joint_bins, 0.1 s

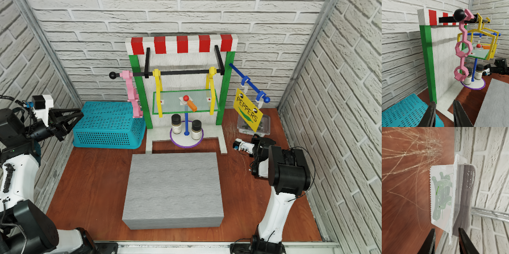R joints -10 116 43 54 -3 -91, 486 -375 63, 93 -10 -35, 35 -4 94, 28. L joints 30 77 63 8 80 6, 359 320 376, 64 -76 -2, -76 -64 0, 20. Camera -115 -57 903, 62 0 -78, 0 -100 1

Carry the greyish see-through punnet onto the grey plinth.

128 129 128 128 128 128 78 128 128 128 128 128 128 57
